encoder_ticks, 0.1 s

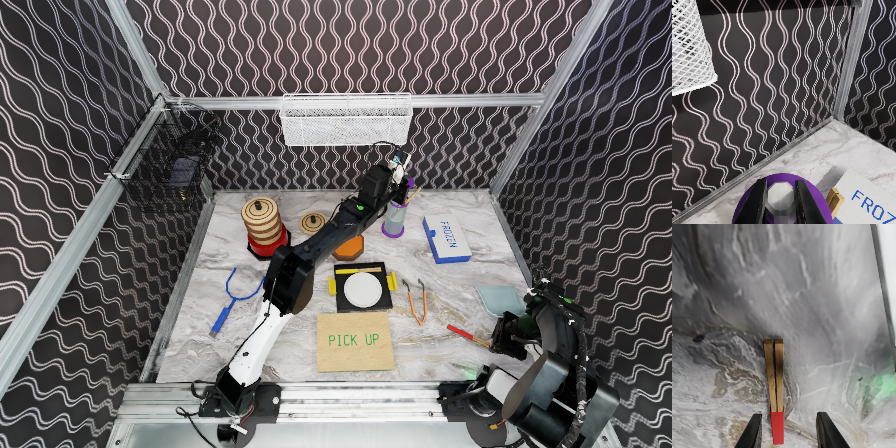R joints -36 64 36 -65 -9 82, 125 -364 48, 5 16 -99, -88 48 3, 33. L joints -39 139 131 0 0 -1, 547 -147 264, 76 -62 -17, -63 -77 0, 18. Camera -124 53 879, 62 1 -78, 0 -100 -1
1636,2779,2462,1304,1948,2977,33,1599,3634,3534,2045,2048,2041,18

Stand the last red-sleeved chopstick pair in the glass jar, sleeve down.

1644,2784,2429,1369,1947,2984,34,1599,3634,3534,2045,2048,2041,14
